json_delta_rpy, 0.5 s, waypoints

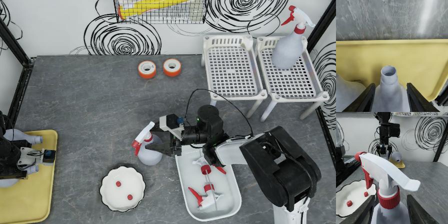R 327 47 134, -5 100 -7, 100 5 1, 55. L 261 422 70, -2 1 -100, -100 -9 2, 53. Camera 6 1 845, 50 -1 -87, -2 -100 0

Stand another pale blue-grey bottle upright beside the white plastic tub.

{"right": {"position": {"x": -2.2, "y": 4.3, "z": -10.5}, "rotation": {"roll": -0.4, "pitch": 1.7, "yaw": 0.1}, "grip": 0.44}, "left": {"position": {"x": 3.2, "y": 2.9, "z": -15.5}, "rotation": {"roll": 0.6, "pitch": -1.2, "yaw": 0.0}, "grip": 0.55}}
